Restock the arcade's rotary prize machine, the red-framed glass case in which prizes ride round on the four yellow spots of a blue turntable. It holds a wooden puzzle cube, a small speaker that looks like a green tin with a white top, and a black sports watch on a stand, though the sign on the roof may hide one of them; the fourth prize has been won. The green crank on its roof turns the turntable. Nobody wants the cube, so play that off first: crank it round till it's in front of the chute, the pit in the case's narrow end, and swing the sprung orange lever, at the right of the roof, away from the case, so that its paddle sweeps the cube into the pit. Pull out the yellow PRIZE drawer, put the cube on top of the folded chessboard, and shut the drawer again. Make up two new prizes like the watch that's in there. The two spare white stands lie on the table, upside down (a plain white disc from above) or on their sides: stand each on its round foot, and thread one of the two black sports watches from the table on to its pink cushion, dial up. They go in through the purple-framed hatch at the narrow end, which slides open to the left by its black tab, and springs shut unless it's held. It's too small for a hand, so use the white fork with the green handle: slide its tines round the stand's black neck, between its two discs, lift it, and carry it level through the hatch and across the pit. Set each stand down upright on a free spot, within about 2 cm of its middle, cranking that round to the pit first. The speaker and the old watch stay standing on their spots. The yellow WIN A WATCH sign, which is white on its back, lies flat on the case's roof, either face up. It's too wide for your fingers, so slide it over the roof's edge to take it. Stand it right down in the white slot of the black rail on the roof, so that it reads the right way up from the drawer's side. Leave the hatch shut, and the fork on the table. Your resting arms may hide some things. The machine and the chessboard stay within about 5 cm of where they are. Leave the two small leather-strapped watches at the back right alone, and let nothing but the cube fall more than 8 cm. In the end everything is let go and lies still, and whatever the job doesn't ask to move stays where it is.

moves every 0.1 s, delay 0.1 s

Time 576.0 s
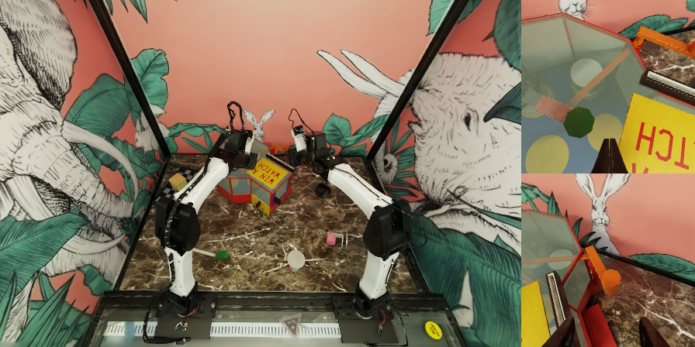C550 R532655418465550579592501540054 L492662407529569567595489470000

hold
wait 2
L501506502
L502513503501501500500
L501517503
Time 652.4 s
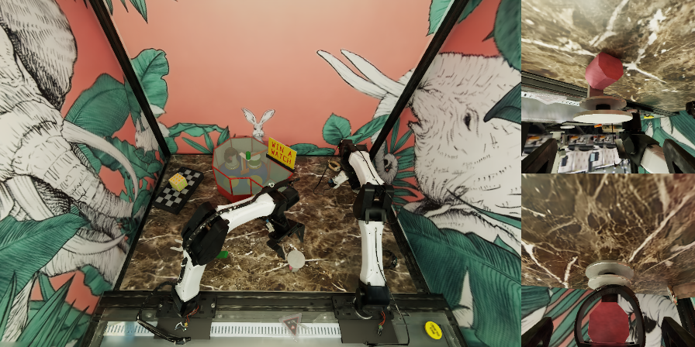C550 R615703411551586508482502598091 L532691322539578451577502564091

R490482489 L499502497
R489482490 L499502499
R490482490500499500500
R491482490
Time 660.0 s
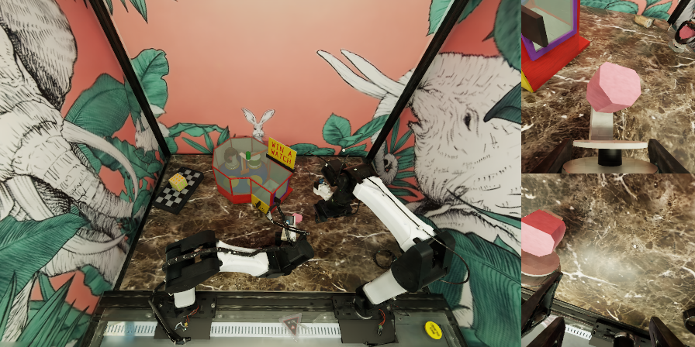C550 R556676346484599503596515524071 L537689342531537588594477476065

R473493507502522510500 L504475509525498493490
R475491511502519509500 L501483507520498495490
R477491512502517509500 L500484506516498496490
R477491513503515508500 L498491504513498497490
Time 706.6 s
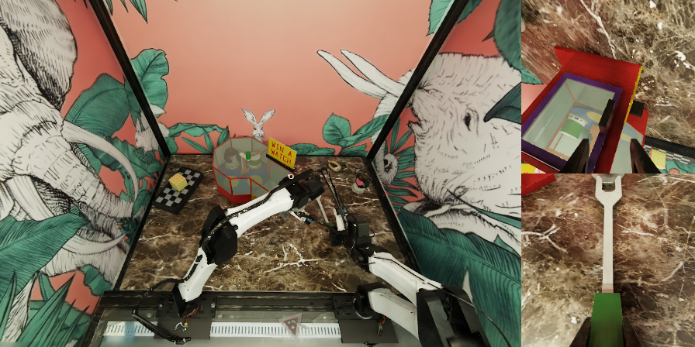C550 R578707357486567573598501518024 L517680364488583555440538430035

hold
R499501501
R499501501499499500490
R499501502
R499502504
R499502505498500500490
R499502507
R498499509
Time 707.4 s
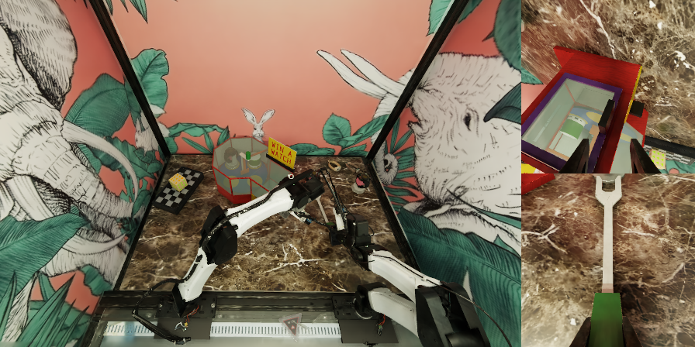C550 R577707358486568572598501518024 L517680364488583555440538430035

R498499509498500500490
R498500509
R498500509
R498500509
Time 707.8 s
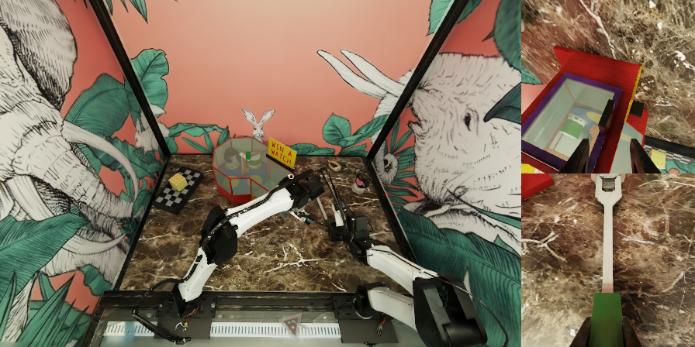C550 R577706361486568572598501518024 L517680364488583555440538430035

R497498511500500501490
R497498513502500501490
R497499513
R497502514503500501490
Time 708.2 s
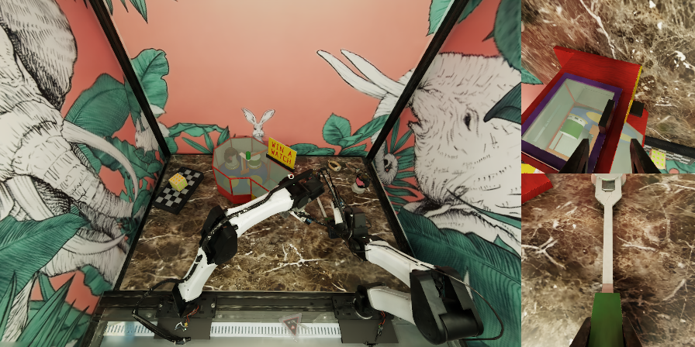C550 R577706363486569571598501518024 L517680364488583555440538430035

R497503514503500501490
R497504514503500501490
R497503514503500501490
R496500516503500501490
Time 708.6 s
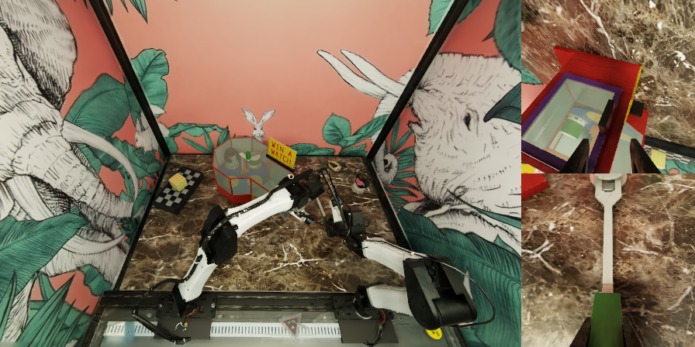C550 R576708366486568572598501518024 L517680364488583555440538430035

R496499517
R496499517
R497499515
R497500513
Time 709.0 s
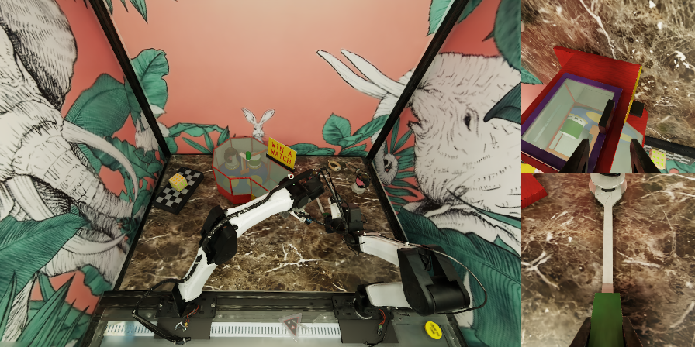C550 R576708371486568572598501518024 L517680364488583555440538430035

R498500512
R498501512
R498501512
R497502508
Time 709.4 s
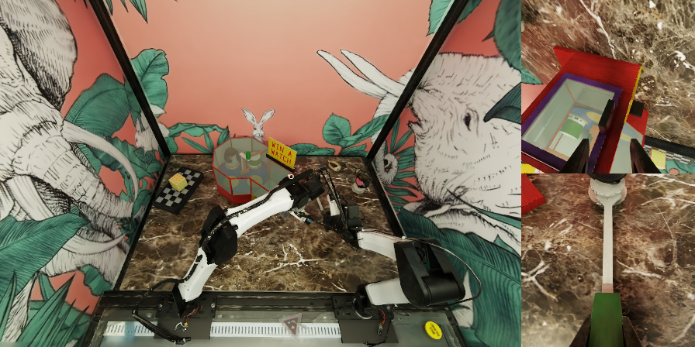C550 R575708374486567573598501518024 L517680364488583555440538430035

R498502505
R499501504
R499501504
R499501503
R498501503
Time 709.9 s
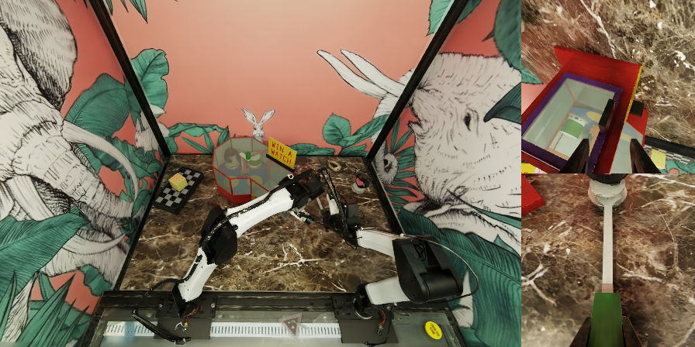C550 R575709374486568573598501518024 L517680364488583555440538430035

R499500503
R499500502
R499499502
hold
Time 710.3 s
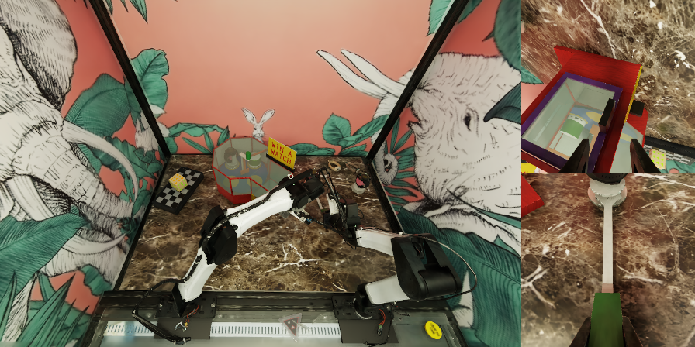C550 R575709375486567573598501518024 L517680364488583555440538430035

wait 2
L500509509
L500517518502501499500
R500495498 L498522520
R500490496 L497523519501500499500
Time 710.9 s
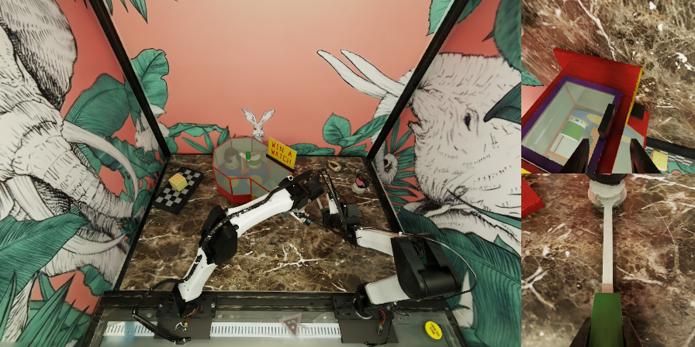C550 R575709375486567573598501518024 L516684365488583555438537431035

R500484496 L497514518
R500479496501500500490 L499509514501499498500
R498478495502498501490 L500507510
R495474496504496502490 L500505507
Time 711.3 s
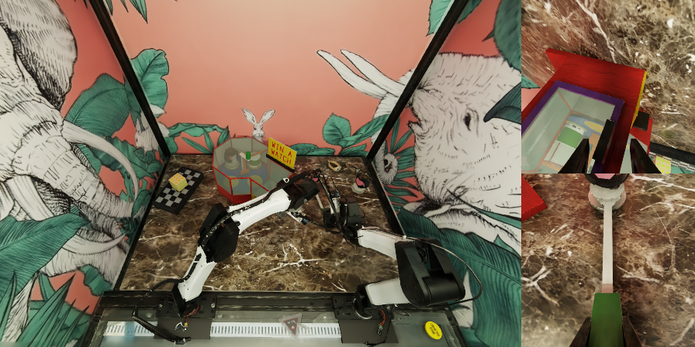C550 R575706373486568572598501518024 L515687369488582556438538431035

R494476487504491502490 L500505506
R493478478503487502490 L499506505
R493482466503483503490 L499506505500499500477
R495491456501480502490 L499506504500499500477
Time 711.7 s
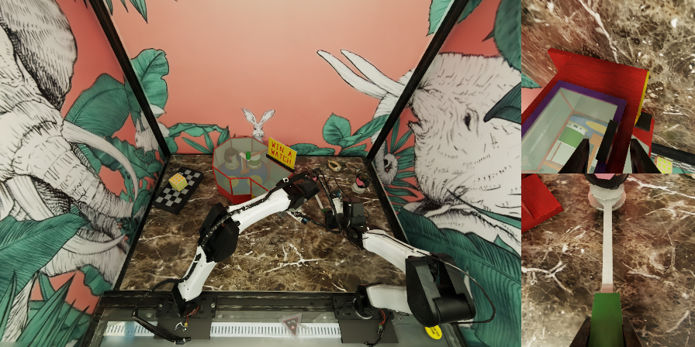C550 R574698368478565573596503527024 L516687370489582556439539431019

R495501457499482502490 L500506502499499501488
R493502455499478502490 L499506500
R491499453500475502490 L499506500
R490497460501478502490 L499506500
